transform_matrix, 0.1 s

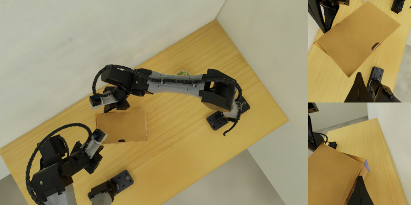R 280 133 150, -14 81 -57, 97 1 -23, 0. L 164 216 194, 2 -47 -88, -93 -33 16, 0. Camera 128 7 949, 10 -6 -99, -53 -85 0
right matrix: 0.176 0.974 -0.145 0.280 0.586 0.014 0.810 0.133 0.791 -0.228 -0.568 0.150; gripper: 0.000
left matrix: 0.369 -0.929 0.019 0.164 -0.819 -0.334 -0.466 0.216 0.439 0.156 -0.885 0.194; gripper: 0.000

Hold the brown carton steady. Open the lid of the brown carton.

right matrix: 0.175 0.975 -0.134 0.286 0.579 0.008 0.815 0.132 0.796 -0.220 -0.564 0.151
left matrix: 0.350 -0.936 0.041 0.165 -0.823 -0.328 -0.463 0.218 0.447 0.128 -0.885 0.199
